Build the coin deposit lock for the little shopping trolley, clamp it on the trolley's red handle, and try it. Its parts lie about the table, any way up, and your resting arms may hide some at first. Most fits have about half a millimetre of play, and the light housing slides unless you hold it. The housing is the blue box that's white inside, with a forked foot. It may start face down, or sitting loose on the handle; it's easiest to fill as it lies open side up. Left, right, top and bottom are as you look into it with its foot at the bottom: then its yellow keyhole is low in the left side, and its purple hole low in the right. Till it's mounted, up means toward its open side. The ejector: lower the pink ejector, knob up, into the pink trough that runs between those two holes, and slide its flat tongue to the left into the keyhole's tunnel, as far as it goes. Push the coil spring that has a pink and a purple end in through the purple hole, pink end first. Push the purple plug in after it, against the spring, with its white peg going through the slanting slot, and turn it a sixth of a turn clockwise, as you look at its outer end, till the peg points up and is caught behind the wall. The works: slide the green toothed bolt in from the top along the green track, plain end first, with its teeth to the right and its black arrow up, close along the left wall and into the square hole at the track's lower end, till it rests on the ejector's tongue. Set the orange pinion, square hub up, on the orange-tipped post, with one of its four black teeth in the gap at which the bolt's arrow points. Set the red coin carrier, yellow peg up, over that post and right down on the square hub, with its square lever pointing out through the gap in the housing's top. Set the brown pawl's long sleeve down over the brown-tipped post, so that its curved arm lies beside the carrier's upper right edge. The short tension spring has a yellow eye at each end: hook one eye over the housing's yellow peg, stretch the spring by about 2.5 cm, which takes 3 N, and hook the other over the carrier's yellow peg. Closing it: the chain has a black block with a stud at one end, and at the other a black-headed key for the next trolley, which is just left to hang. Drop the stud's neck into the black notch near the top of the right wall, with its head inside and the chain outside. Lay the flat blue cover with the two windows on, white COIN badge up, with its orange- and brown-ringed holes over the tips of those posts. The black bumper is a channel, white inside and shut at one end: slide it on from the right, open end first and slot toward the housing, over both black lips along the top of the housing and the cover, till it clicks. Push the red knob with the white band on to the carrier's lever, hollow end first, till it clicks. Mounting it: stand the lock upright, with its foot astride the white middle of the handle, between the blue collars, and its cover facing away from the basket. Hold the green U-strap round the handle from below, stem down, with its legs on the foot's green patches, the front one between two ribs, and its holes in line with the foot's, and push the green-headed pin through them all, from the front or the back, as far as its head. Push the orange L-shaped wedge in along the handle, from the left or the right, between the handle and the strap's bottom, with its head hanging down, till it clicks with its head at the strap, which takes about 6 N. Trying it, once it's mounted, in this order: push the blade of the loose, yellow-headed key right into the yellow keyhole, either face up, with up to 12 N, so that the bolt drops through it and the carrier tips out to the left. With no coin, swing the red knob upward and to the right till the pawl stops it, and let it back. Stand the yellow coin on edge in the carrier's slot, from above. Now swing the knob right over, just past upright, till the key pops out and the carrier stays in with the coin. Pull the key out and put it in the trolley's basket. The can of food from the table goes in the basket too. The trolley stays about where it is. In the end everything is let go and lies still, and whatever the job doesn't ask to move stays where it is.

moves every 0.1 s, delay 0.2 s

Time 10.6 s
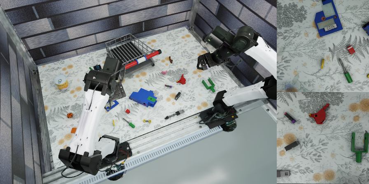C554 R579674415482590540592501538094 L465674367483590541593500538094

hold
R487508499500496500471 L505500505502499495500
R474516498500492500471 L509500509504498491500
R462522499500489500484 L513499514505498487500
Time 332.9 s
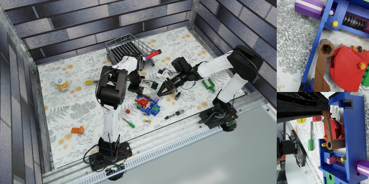C554 R524718402420545461534588532020 L501725408525596491466500406009

L500494499
L499494499
L499494499
L499495499
L499496499
L499497500
hold
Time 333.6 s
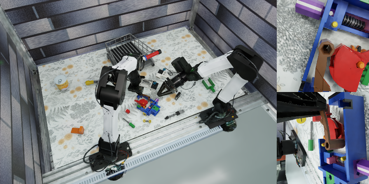C554 R524718402420545461534588532020 L501724408525596492466501406009

hold
hold
hold
hold
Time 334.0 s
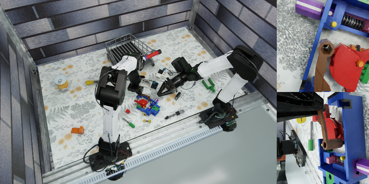C554 R524718402420545461534588532020 L501724408524597492466500406009

hold
L500502501
L501502500
L501504501
L501506501500499499500
L502509500
L502511500
L502513499500498500500
L501513499
L500512499
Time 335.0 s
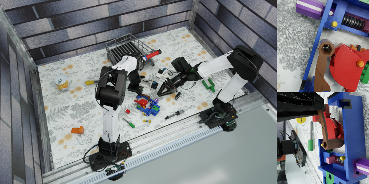C554 R524718402420545461534588532020 L501725408524597492467500406009

L500510499
L500509499
L500508499
L500508499
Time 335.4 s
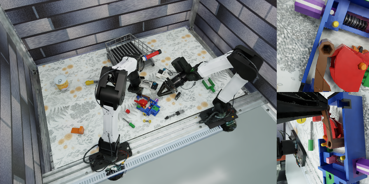C554 R524718402420545461534588532020 L501726408524597492468500405009

L500508499
L500506499
L500504499
L500503499
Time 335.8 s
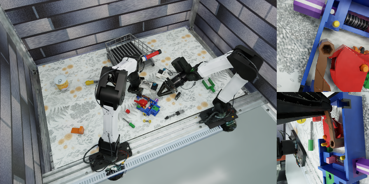C554 R524718402420545461534588532020 L501727408524597493468501405009

hold
hold
hold
L500501499499499500504
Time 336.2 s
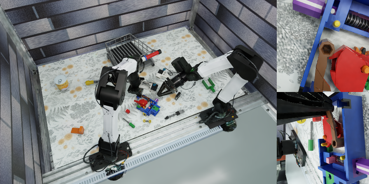C554 R524718402420545461534588532020 L501727408524597493468501405009

hold
hold
hold
hold
hold
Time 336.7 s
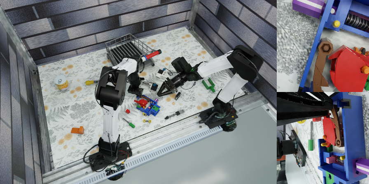C554 R524718402420545461534588532020 L501728408524597493469501405012

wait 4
L506497497500499501500
L511494495500498502500
L516494494500499503500
L517493495501499503500
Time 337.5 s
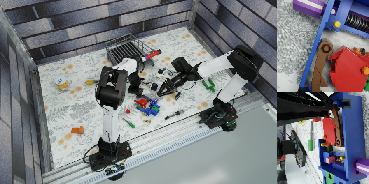C554 R524718402420545461534588532020 L502728407524597492470500405012

L516493497
L513493499502499502500
L508493502503499501500
L508493504503500501500
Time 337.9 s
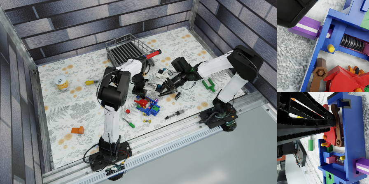C554 R524718402420545461534588532020 L506728404521597491470497405012

L508494504504500501500
L507494505504501500500
L506494505504501500500
L503494507504500500500
